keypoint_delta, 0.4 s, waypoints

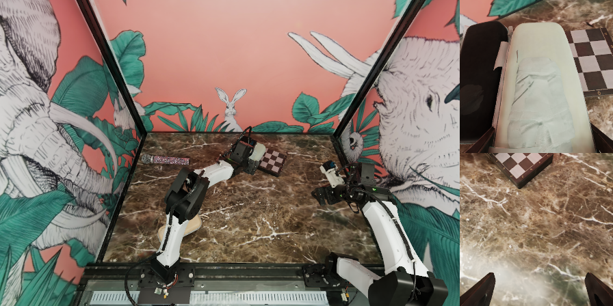R 386 723 401, -19 83 53, 94 -1 34, 93. L 105 812 607, 37 68 63, 84 3 -54, 80. Camera 894, 1 78 63, 100 -2 0

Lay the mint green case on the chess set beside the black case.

R500501498493500495501502499 L509464509487461538557467498
